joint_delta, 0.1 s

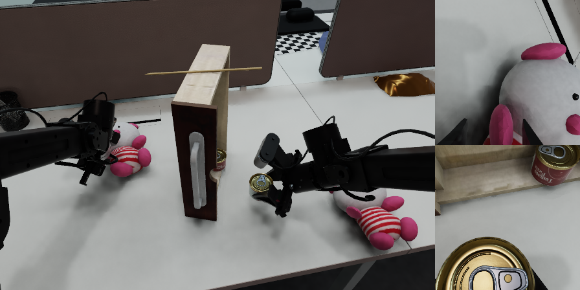R joints 12 93 48 -5 -30 -34, 357 -128 70, 41 63 -66, 85 -53 1, 52. L joints -11 118 86 -17 -22 -70, 537 251 60, 63 22 -74, 74 -47 49, 39. Camera -38 35 598, 72 -11 -69, -15 -99 0

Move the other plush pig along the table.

R497552557471467461459 L502511507512510507501
